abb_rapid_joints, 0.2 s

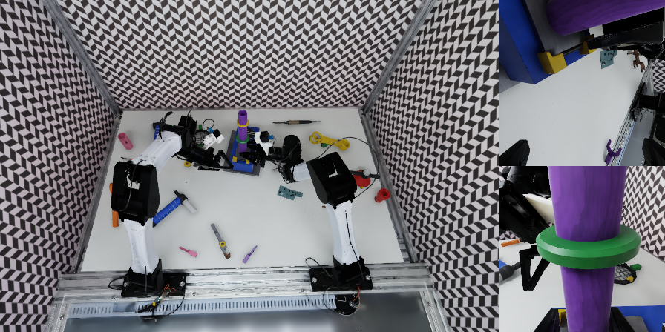R joints 19 135 71 65 -59 1, 452 7 111, 21 98 -1, 98 -21 -1, 42. L joints -12 120 94 -60 52 10, 373 85 115, -14 -78 -62, -36 -54 76, 94. Camera -92 19 943, 49 -3 -87, -3 -100 2
T_ROB_R: MoveAbsJ [19.2,134.7,70.8,64.8,-58.8,0.8], vmax, fine, tool0;
T_ROB_R: g_MoveTo 42.4;
T_ROB_L: MoveAbsJ [-12.3,120.0,93.9,-59.5,51.7,10.1], vmax, fine, tool0;
T_ROB_L: g_MoveTo 94.4;

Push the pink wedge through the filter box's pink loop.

T_ROB_R: MoveAbsJ [19.2,134.7,70.8,64.7,-58.8,0.8], vmax, fine, tool0;
T_ROB_R: g_MoveTo 42.9;
T_ROB_L: g_MoveTo 90.9;
